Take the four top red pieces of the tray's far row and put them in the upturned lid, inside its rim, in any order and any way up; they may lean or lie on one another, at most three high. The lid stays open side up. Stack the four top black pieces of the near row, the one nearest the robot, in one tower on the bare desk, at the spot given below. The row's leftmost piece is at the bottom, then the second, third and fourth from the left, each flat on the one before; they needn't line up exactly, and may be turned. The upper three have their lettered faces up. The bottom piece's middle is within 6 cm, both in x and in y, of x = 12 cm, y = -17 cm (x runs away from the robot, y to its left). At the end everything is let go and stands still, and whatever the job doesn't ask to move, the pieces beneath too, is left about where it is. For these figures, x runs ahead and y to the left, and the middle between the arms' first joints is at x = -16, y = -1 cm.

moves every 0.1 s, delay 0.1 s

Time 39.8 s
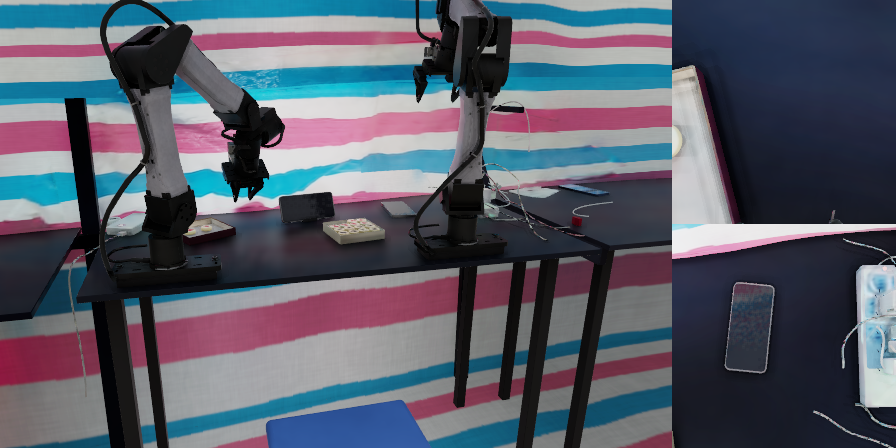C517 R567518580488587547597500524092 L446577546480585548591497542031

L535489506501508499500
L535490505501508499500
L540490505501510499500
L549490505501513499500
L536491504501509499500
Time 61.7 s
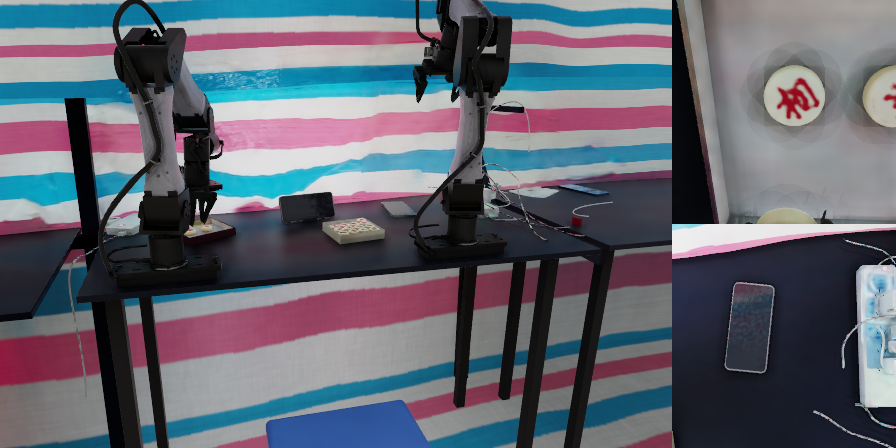C517 R567518580488587547597500524092 L421588528494600500575505566024

L500499504502500498500
L500498503
L500497504
L500497504
L500497504
L500497504
L500497504
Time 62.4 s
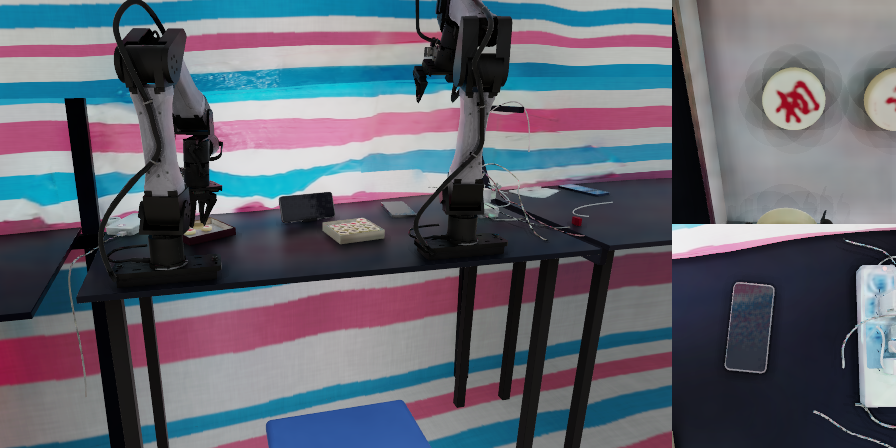C517 R567518580488587547597500524092 L421589528494600501575504566024

L500497503
L500497503
L500497503
L500497503
L500497503
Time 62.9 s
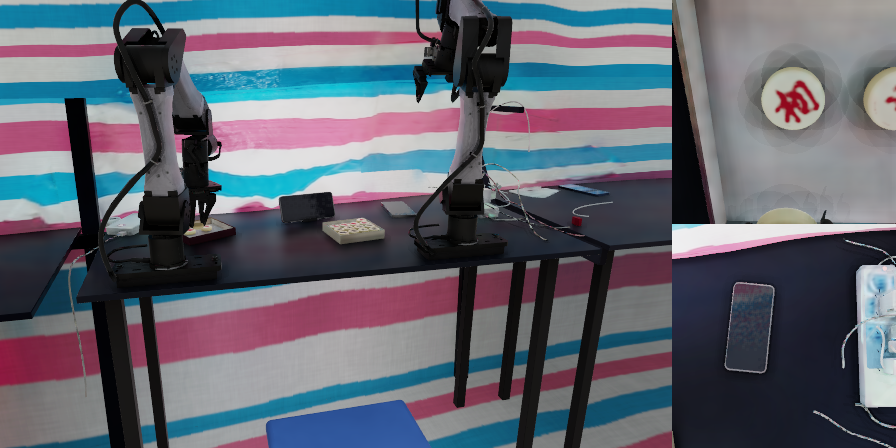C517 R567518580488587547597500524092 L421589528495600501575503566024

L500497503
L500497503
L500497503
L500497503
L500497503
L500498502
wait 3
L498504505501499500500
L497508508502499500500
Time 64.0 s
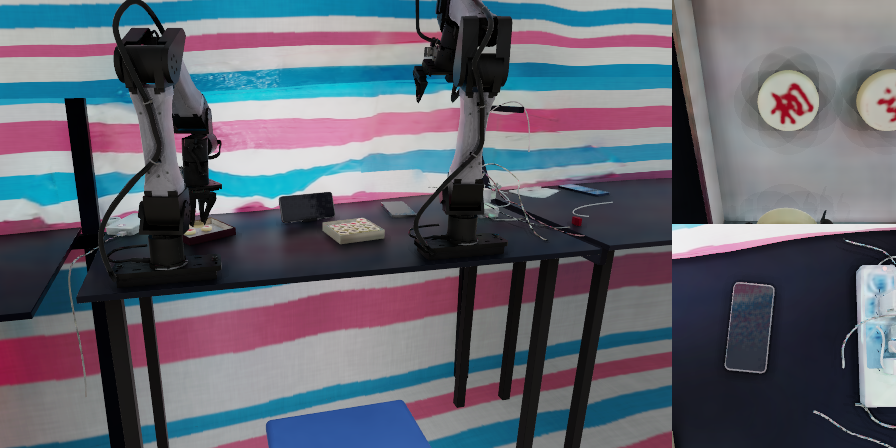C517 R567518580488587547597500524092 L421588529496600503575502566024

L497509506
L497512501498499500500
L497515498497499500500
L497516498497499500500
L498517494495499500500
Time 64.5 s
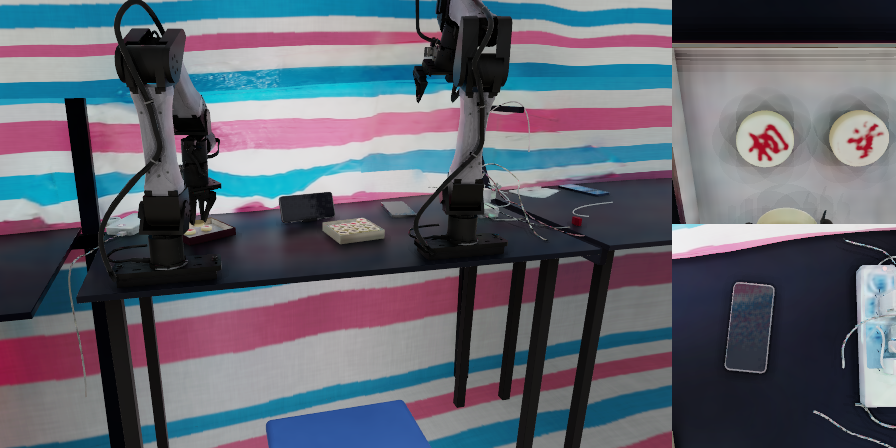C517 R567518580488587547597500524092 L420589534495599509574497567024

L499519491493499500500
L499519489493499500500
L499517488493500500500
L499515487493500500500
L499515486493500500500
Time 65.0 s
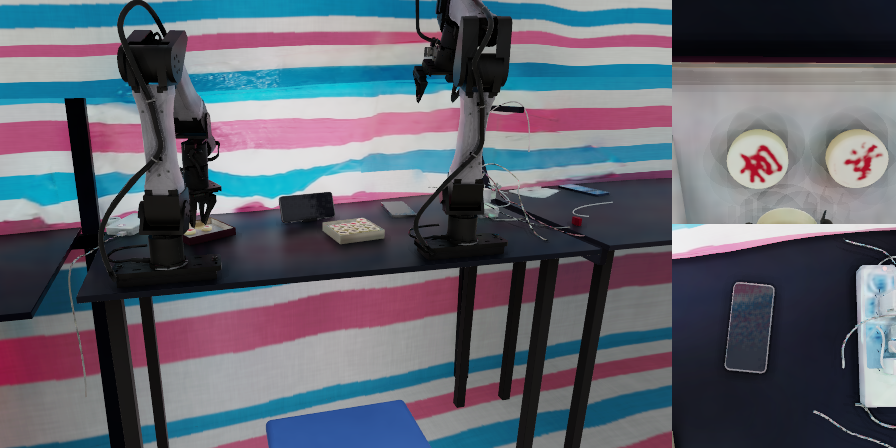C517 R567518580488587547597500524092 L420591535495600509574498567024

L500515487493500500500
L500514487493500500500
L500514487493500500500
L500513488494500500500
L500512488494500500500
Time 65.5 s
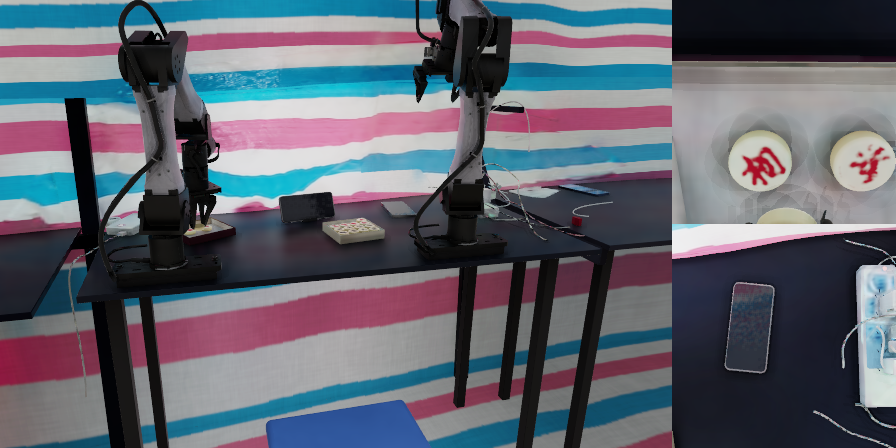C517 R567518580488587547597500524092 L419592535495600507574499567024

L500510489495500500500
L500507491497500500500
L500504495
L500502498
hold
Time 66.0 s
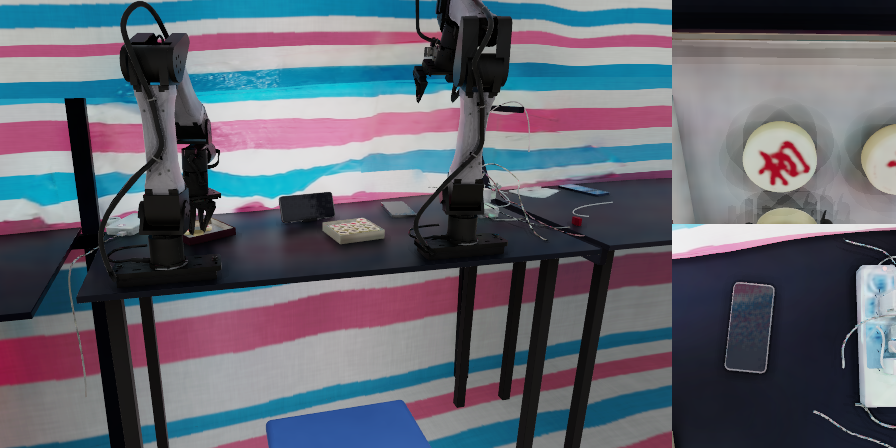C517 R567518580488587547597500524092 L420595532495600503574501567024

hold
L499500500500500500514
L500500500500500500507
L500500500
hold
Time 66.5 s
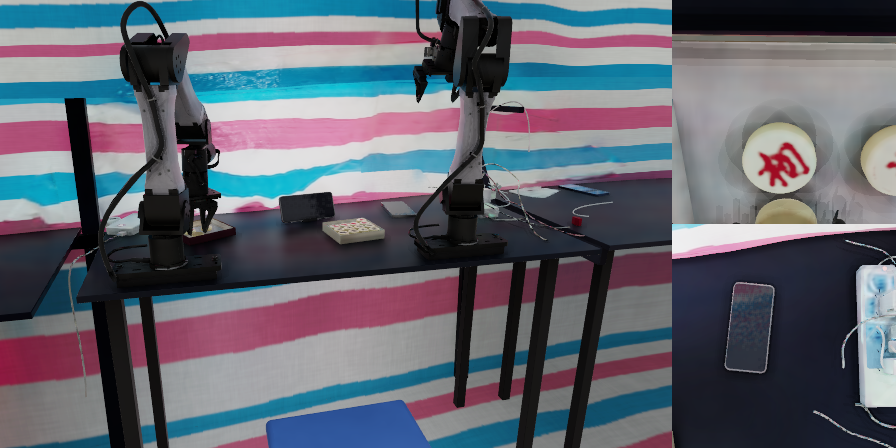C517 R567518580488587547597500524092 L420595532495600503574501567033

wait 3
L500493503503500500500
L500486506507500500500
L500476510511500500500
L500467514516500500500
L505463513513502501500
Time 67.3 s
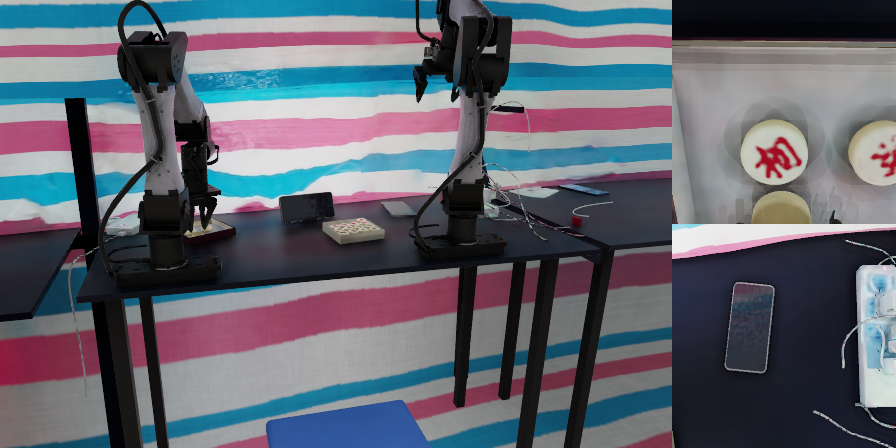C517 R567518580488587547597500524092 L419592533495600508574498567031

L510463510508505501500
L521466514507510502500
L532465522509515503500
L526470519509512503500
L527474517508512504500
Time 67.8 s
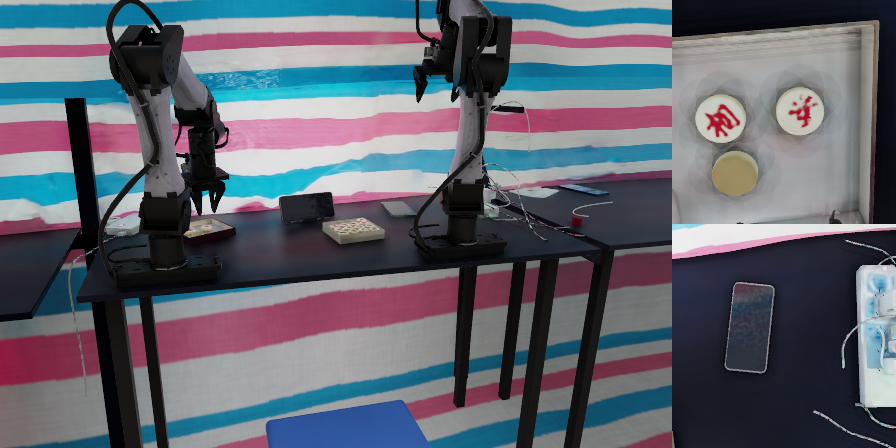C517 R567518580488587547597500524092 L426583537496599516581493559031

L532477516508514505500
L537477518509516504500
L538481517508515504500
L539485516507515504500
L543485517507515504500
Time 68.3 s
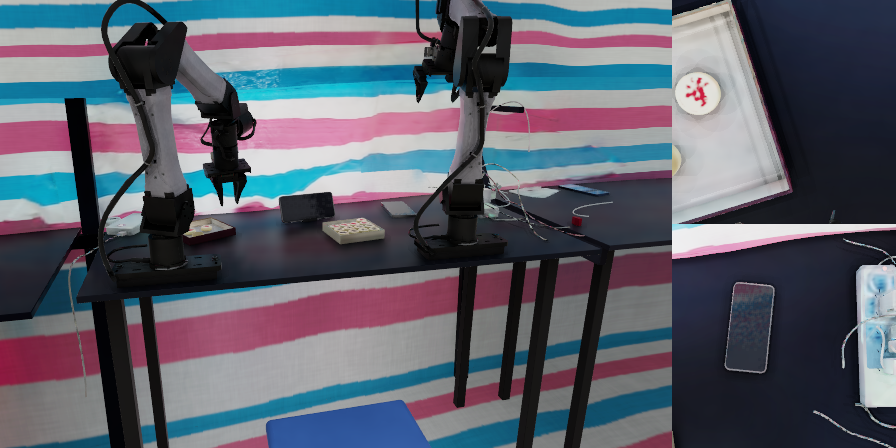C517 R567518580488587547597500524092 L440578540497597522591494540031

L530485516507510503500
L531485517508510502500
L536486517508511502500
L545487518508514502500
L536488515507511502500
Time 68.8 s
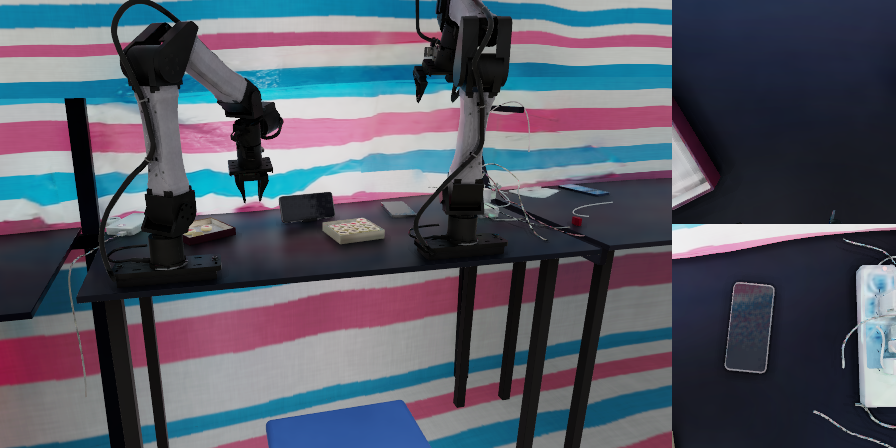C517 R567518580488587547597500524092 L453577543498596527597496524031

L536488515508511502500
L540487516508512502500
L547487517509514502500
L537488514508511501500
L537488513507511501500
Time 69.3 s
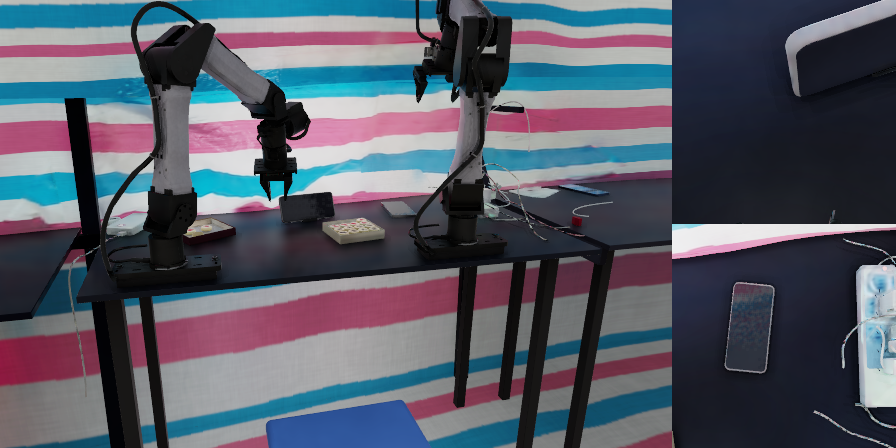C517 R567518580488587547597500524092 L468577547500595532600497507031

L541488513508512501500
L549489514508514500500
L539489511507512500500
L539490511507512500500
L543489511508512500500
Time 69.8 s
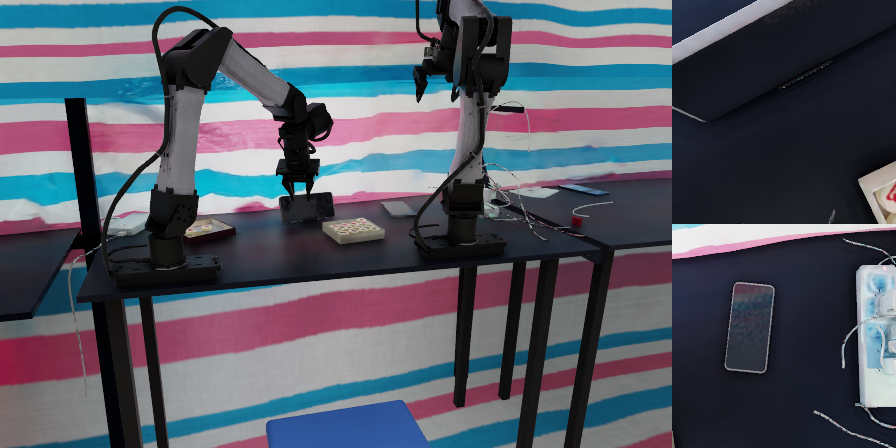C517 R567518580488587547597500524092 L482578550504593535600498492031

L551490510508514500500
L540491507507512500500
L540491507507512500500
L543492507507512500500
L548492506508513499500
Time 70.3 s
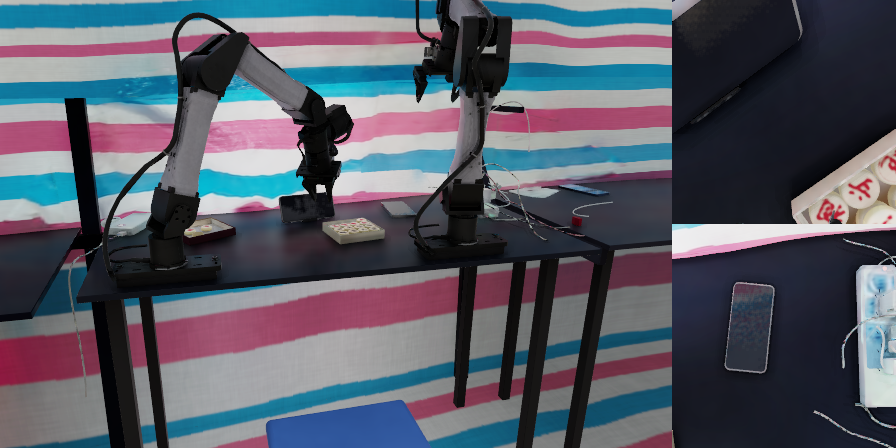C517 R567518580488587547597500524092 L496579552510592539597500477031

L535492503506510499500
L530492503506508500500
L529491504506507499500
L530492503506507499500
L527493501505507499500
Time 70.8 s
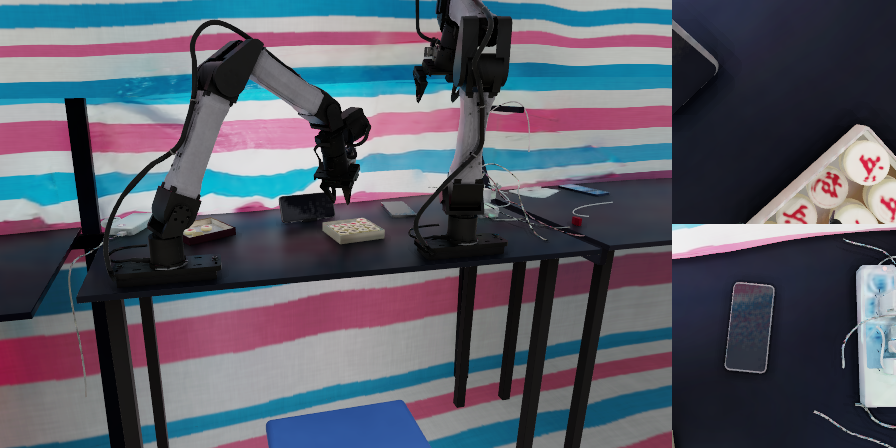C517 R567518580488587547597500524092 L507581552514590541594501466031

L522491502505505499500
L520492503505504498500
L519493503505504498500
L518495502504504499500
L517496501504503499500
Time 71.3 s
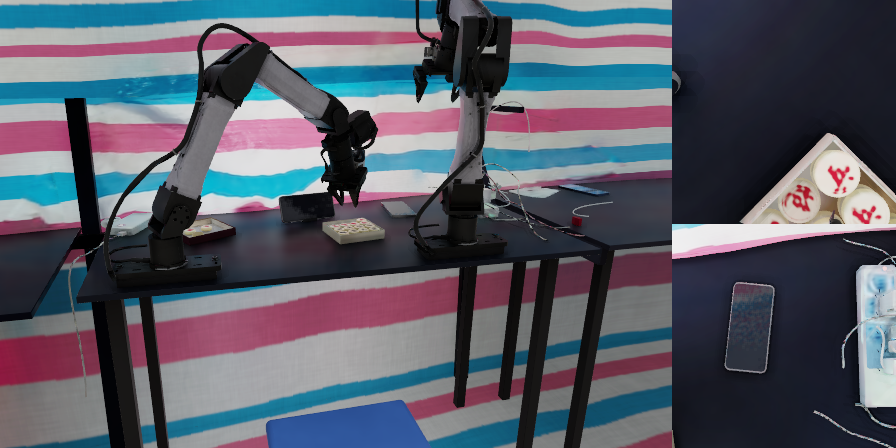C517 R567518580488587547597500524092 L512582552516590541592502461031

L516493501504503498500
L514493502504502498500
L512494502503502499500
L511495501503501499500
L511494501503501499500
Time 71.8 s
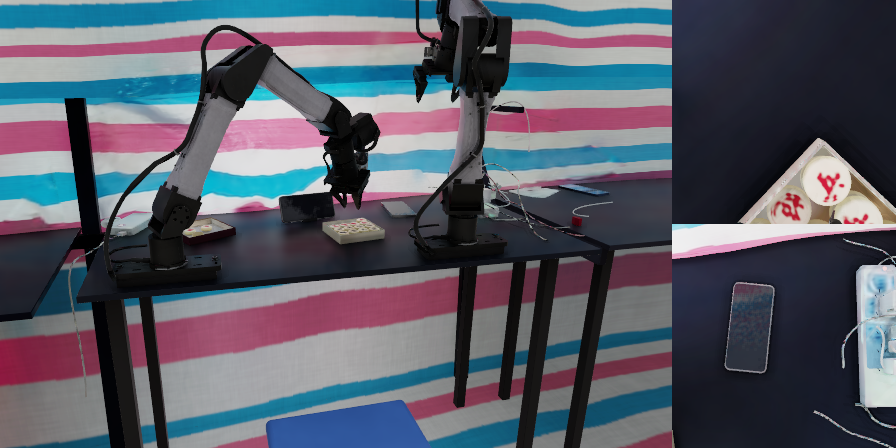C517 R567518580488587547597500524092 L513584552517589542591502460031

L511492501503501499500
L510492501503501499500
L511492501503501499500
L511491501503501499500
L509492501503501499500
L505494501
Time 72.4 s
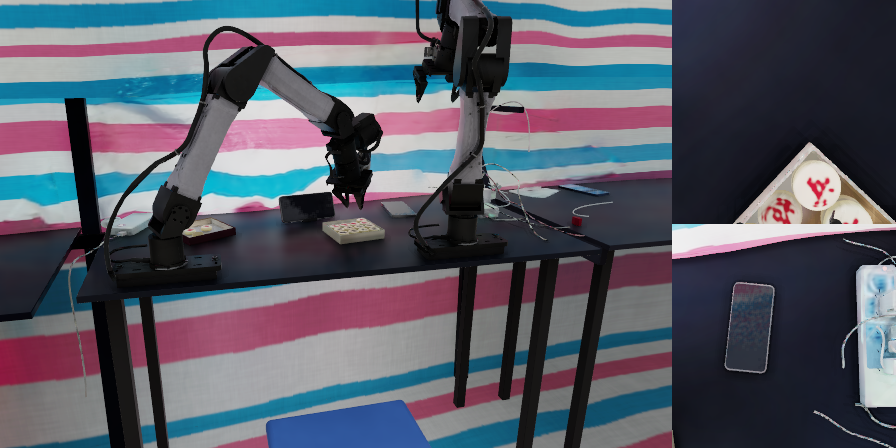C517 R567518580488587547597500524092 L515583552518589543591502459031

L501498501
L501498501
hold
hold
hold
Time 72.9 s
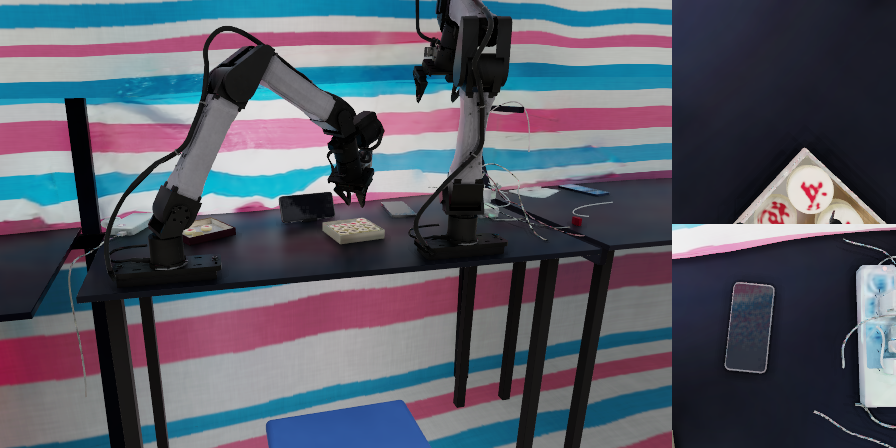C517 R567518580488587547597500524092 L516582553518588544591502459031

hold
L504506500500501499500
L508511501501501498500
L509517501
L506520498
L502517498499501501500
